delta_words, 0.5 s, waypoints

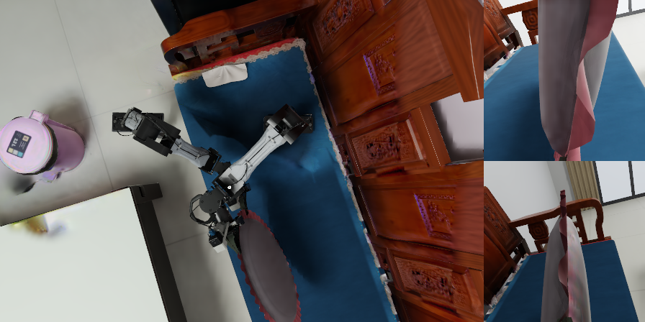R -13 955 -228, 46 0 -89, -85 28 -44, 0. L 12 1165 -137, 44 7 -89, -88 23 -42, 1. Camera 1319, 0 100 4, 100 0 0

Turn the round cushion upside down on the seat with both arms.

R left 50 down 28 near 3 tipaway 12 cw 3 tipright 20 close 1 L right 18 up 8 away 33 tipaway 11 cw 1 tipright 22 close 1
